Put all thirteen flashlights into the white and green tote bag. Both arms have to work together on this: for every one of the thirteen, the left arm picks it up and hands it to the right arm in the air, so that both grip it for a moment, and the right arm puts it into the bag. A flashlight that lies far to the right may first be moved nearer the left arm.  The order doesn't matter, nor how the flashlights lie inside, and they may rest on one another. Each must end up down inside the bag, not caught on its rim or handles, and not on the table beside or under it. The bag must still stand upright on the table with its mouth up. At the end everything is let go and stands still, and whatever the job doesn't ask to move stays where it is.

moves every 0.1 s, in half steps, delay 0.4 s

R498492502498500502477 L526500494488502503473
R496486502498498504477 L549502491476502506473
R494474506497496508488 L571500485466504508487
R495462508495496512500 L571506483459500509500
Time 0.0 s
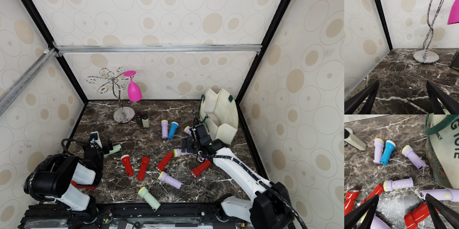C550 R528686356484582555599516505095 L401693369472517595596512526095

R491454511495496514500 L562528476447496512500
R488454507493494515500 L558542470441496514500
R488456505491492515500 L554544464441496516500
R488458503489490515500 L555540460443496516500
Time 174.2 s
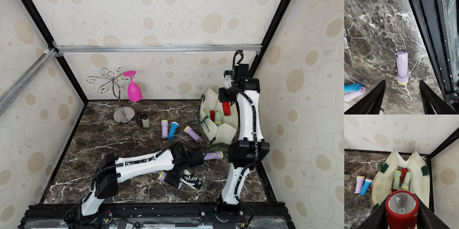C550 R569646403496581558600500508043 L506693315497600504452502412068

hold
hold
hold
hold
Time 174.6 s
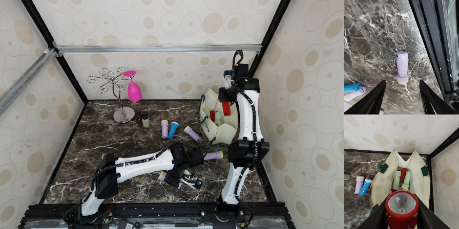C550 R569646403496581558600500508043 L506693315497600504452502412068

hold
R504526494494498498490 L494524504500498498500
R507550489486498495490 L488548507500496498500
R513576485479496493490 L484572507
R517578485479496489490 L491572509500494496500
R517580487479496489490 L505564514503494490500
R515576491481494487490 L509564515503496488500
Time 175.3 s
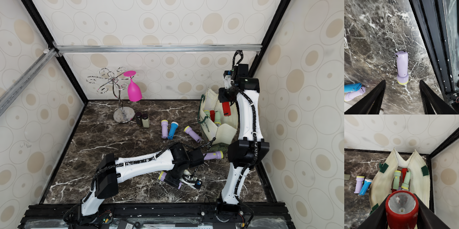C550 R569648403495582556600500508043 L506695315496600503452501412068

R514580493479494487490 L509558513503498490500
R510590495477494488490 L509552511503498492500
R506600496473494488490 L509534511501498492500
R502606494471494488490 L505526508
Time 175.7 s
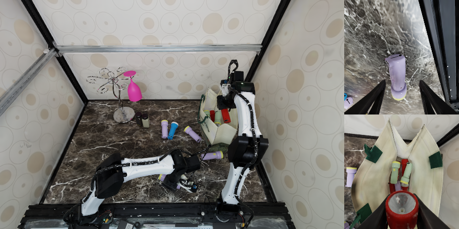C550 R570661400497589545599498511043 L502708314493600502453499411068

R501604490471494490490 L498518506
R497602484471492490490 L494514504
R499600480471492490490 L492514503498498502494
R500600476471492490490 L490514503498498502494
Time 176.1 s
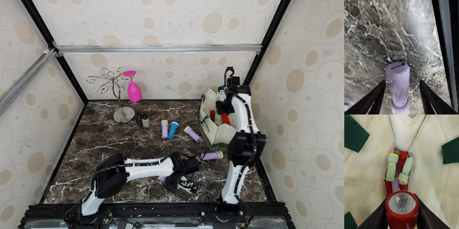C550 R572672399500594535599495513043 L504713315497600504454502411068

R502600472471492490490 L492512503498498502491
R502598470471492490490 L494508500498500502494
R502586472473494492490 L498504500500500500489
R500572474477494492490 L500502498500500500491
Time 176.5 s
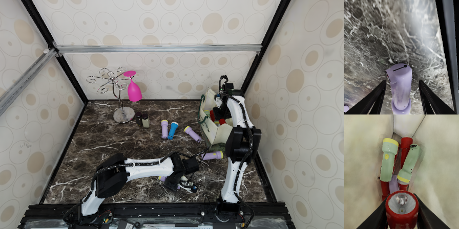C550 R572686397503598522598493517043 L504714315498600504454503411064

R498550478483496493490 L500500498500500500467
R499532480488496495490 L502498498500500500472
R497522482490496497490 L502498498500500500485
R499520482490496499490 L502498498500500500485
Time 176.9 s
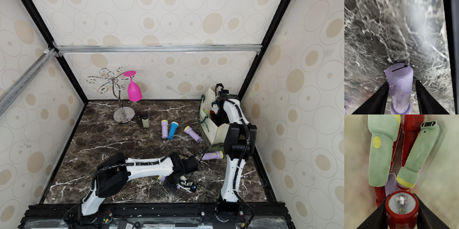C550 R573698394506599511598492520043 L503715316497600504455502411051

R497520482490498499490 L502498498500500500485
R497522482490498499490 L502468500
R497520482490498499490 L502438500
R497516486492498499490 L502432500
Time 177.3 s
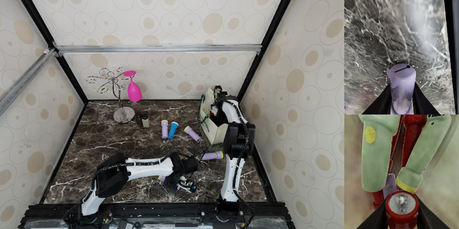C550 R573701394508599509597490521043 L503716316497600504455502411036

R499508492496500498514 L503416508499494492490
R500502496498500500511 L497406514499486488490
R500498496500500500508 L499398516501484484490
L504396532502474472490
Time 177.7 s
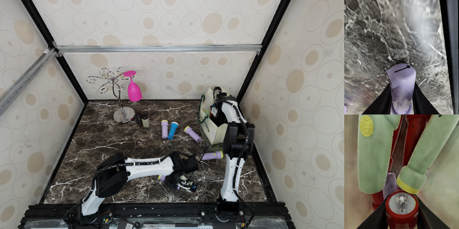C550 R573703393508599506597491522043 L504713316497600503455501411036

L509402539502468466490
R498466500506506502500 L509414545499462462490
R496436498512510503500 L511428547497460460490
R494408498518514505500 L513436541497464460490
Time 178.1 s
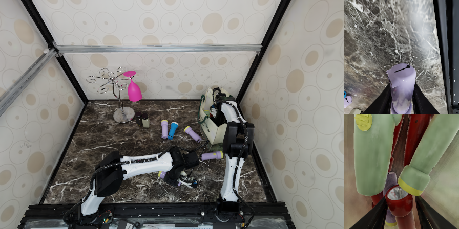C550 R573704392509599505597490523054 L504705318498600503460502408036

R492380501526518506500 L516440535497468462490
R490368505529518508500 L520442529498472464490
R488366503531520508500 L522440531497474462490
R484374499527520510500 L520440533495474462490
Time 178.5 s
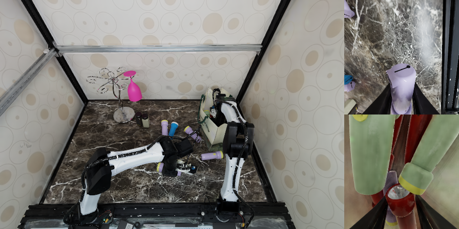C550 R573703391509600504597491522054 L503697325511599503479505402036

R481386491523520512500 L518438533498474464490
R477386490523520514500 L520436535497474462490
R475386488525518514500 L520434531497476462490
R475388488525518512500 L520436531495478462490
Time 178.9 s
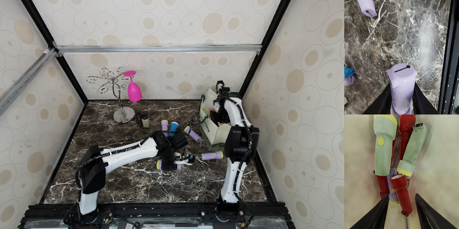C550 R572688391509599514599489513054 L503694330521598502495503400036

R479408489521514511500 L520440523500484468490
R481418491519512511500 L519442519500486470490
R483430491515510511500 L519444515500488474490
R483432493517510511500 L517444515500490474490
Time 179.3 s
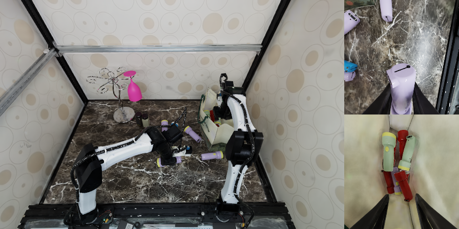C550 R571675390507598521600492504054 L504691335531595502509499400036

R483434493517508509500 L515444519502490474490
R485440493515508509500 L515444517504492476490
R486440495517506509500 L515444513504494476490
R488442495517506509500 L515446511504496478490
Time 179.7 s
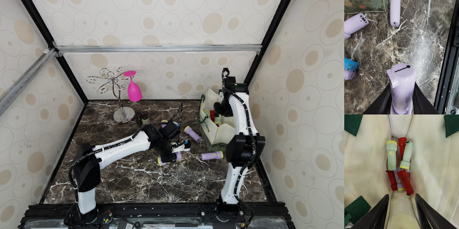C550 R569667389506597525600494499054 L504689338537593501517495402036

R488444495515506507500 L513446511506496477490
R488442495517506507500 L513446513506496477490
R488444497517506507500 L513446511507496479490
R490458497513504507500 L513448509507498479490
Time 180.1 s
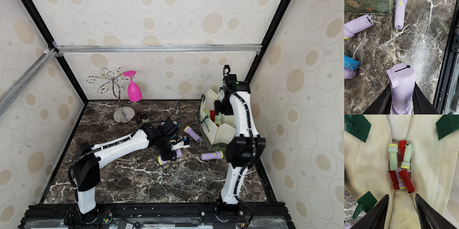C550 R568663388505596527600496496054 L505688340541591501522492403036

R492460499512502505500 L513450507509500481490
R492462501512502505500 L513450507509500481490
R492466501512502505500 L513450507509500483490
R492466501512502505500 L510450505509502483490
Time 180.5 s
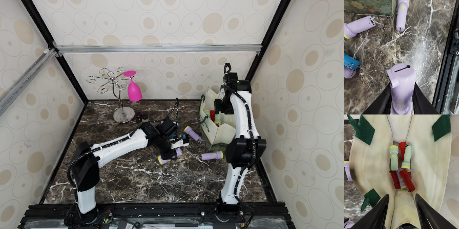C550 R567660388504596529600497494054 L505687341543590501524490404036

R492468501512502505500 L510456505509502485490
R492468501512502505500 L508470505505502490490
R494472502510502503500 L506490504
R496482504508500501500 L502504502
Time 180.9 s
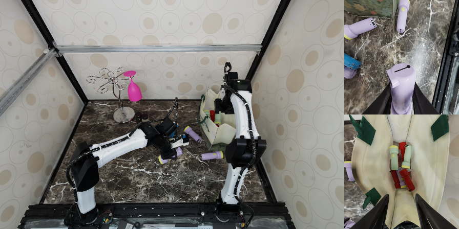C550 R567659388504596529600497494054 L505685341545589502525490404036

R498496504 L502506502
R500506504 L502506502
R500508504 L502506502
R502508502 L502506502
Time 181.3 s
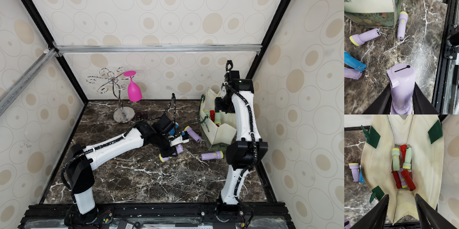C550 R566655387503594534600500493054 L506680341550586505524491403036

R502510500 L502506502
R500508500 L502506502
R500506500 L502506502
L502506502
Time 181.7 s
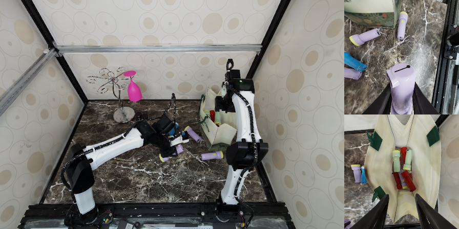C550 R566654388502593535600500493054 L506680341551586504524491403036

L500504502
hold
hold
hold
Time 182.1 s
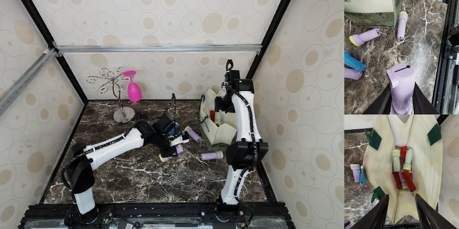C550 R566655388502594535600500493054 L506680341550586504524491403036

hold
hold
hold
R483498493498498506517 L501490514493488490490
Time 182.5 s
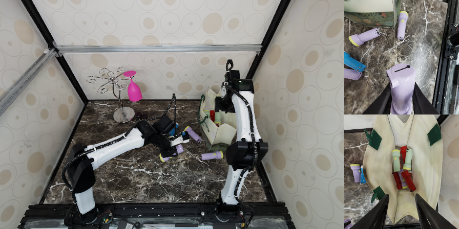C550 R566655388502594535600500493054 L506681342550586504523491403036

R467494486499496514517 L502478530487478481490
R450490477498494522509 L505466544482470471490
R440488470498494526500 L509460547478468465490
R435484462496494530500 L513454543475468462490
R433482459496494530500 L517452539473470460490
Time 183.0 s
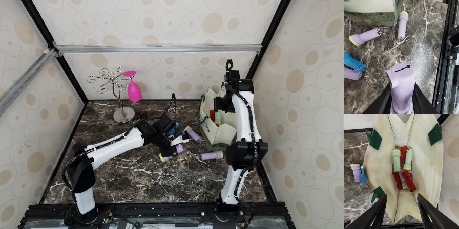C550 R565655388501594535600501494066 L506680343551586504525490404036

R433482461496496532500 L517450537471470460490
R433484459496496532500 L517450537469472460490
R433486461496496532500 L517452537467474460490
R433482465498494532500 L517452539465476460490
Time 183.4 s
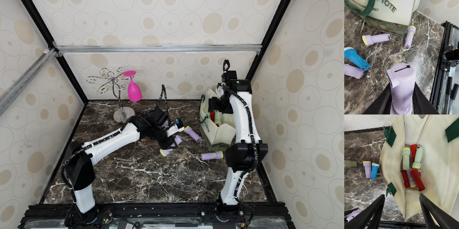C550 R557654385490593534599512498071 L506676351562578506538476411036

R432480471500494534500 L517452541465476460490
R432478473502494534500 L519454543463478458490
R432480473502496534500 L519450545463480458490
R432476473502496534500 L519446545465482458490
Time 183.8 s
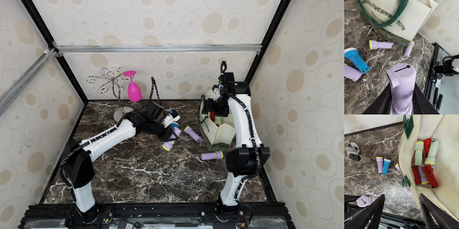C550 R547652380476592532597525501071 L506670359574567506545457422036

R432476475502496534500 L519444545463484458490
R432474477502494534500 L519440543463484456490
R432476477502494534500 L519438543463486456490
R432476477502494534500 L517438545463488456490
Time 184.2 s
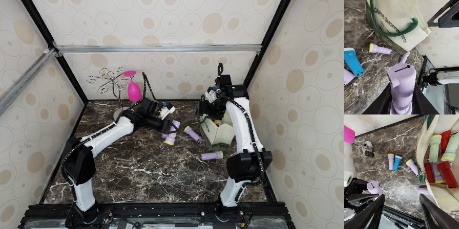C550 R537651375463588530592538504071 L507665366584554506546436438036

R430478477502494534500 L515440545463490458490
R430478479504496534500 L513440547461492459490
R431486489504496530500 L513436545463494458490
R432494497504498528500 L511432543463496456490
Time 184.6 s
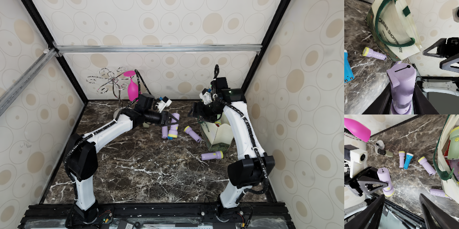C550 R528649371450581529586551506071 L508660373592540506538419456036

R441504510504498522500 L510444527474498468490
R451512513503500516500 L509456513486500477490
R463508517505502512500 L506464502495502486490
R475502514505502510500 L506472498501502490490
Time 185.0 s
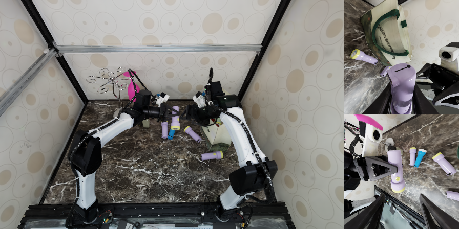C550 R518648367439574527579561509071 L509655382597524506525406477036

R481502513505502508500 L506480498504502494490
R485504513504502506500 L504484500504500494490
R483508511 L504488500
R485510509 L504492500
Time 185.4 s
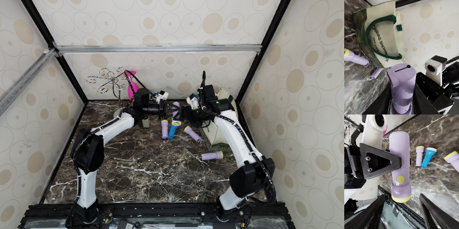C550 R510651368435571527575566509071 L510651384599515505516402486036

R485512511
R487514511
R489514511
R495514510 L500504500
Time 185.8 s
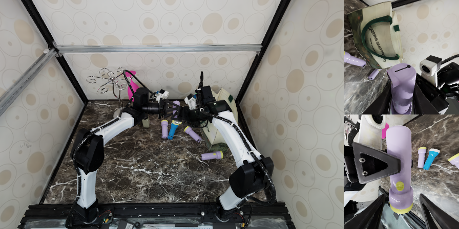C550 R508652369433569528574567510071 L510648385599513505513402485036

R499512510 L500504500
R501512510 L500504500
R501510510 L498504500
R501510508 L498504500
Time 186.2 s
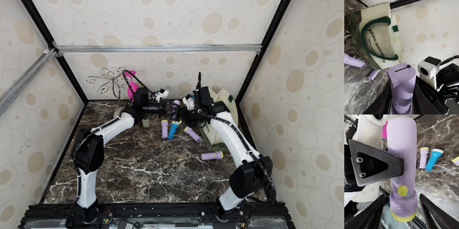C550 R506653369432568528573568511071 L510648385599512505512402485036

R501510508 L498504500
R500510506498502498460 L500504500
R500508504498500498460 L500504500
R500506502498500498478 L500504500
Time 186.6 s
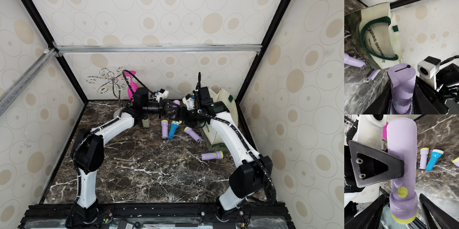C550 R505653370432568529573568511071 L510648385599512505512402485036

R500504502498500500486 L500504500
R500504502498500500486
R500504502500500500486
hold
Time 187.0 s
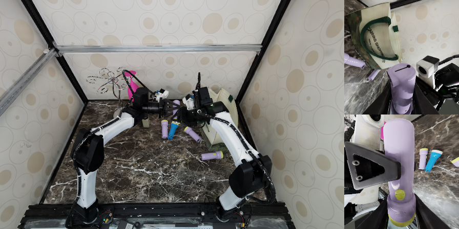C550 R506654370433568529573567510044 L510648385599512505512402485036

hold
hold
hold
L500500500500500502515
